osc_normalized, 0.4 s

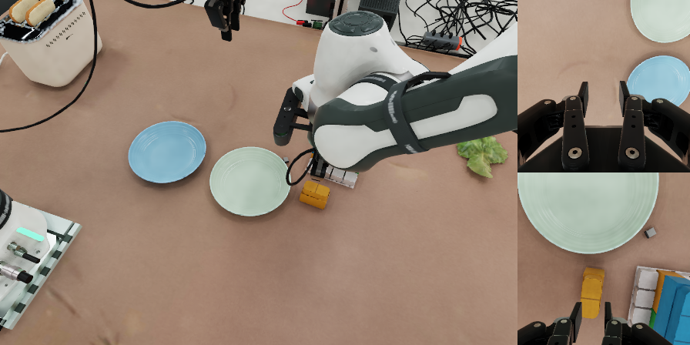R 322 -72 115, 1 -1 -100, 100 2 1, 27. L 479 178 304, 0 0 -100, -100 9 0, 37. Camera -98 -70 719, 52 17 -84, 31 -95 0

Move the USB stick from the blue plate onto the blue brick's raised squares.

[0.356, 0.360, -0.225, 0.005, 0.001, 0.606, 0.37, 0.000, 0.000, 0.000, 0.000, 0.000, 0.000, 0.18]
